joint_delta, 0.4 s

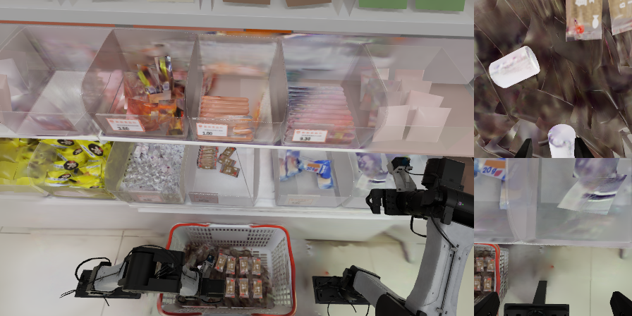R joints -20 64 90 -90 -9 -20, 200 -445 183, 45 0 -89, 2 -100 1, 95. L joints -91 132 49 -7 -8 -70, 20 107 -277, 14 -2 -99, -36 -93 -4, 37. Camera -104 -8 838, 55 -1 -83, 2 -100 2

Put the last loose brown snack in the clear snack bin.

L597486523518546910513
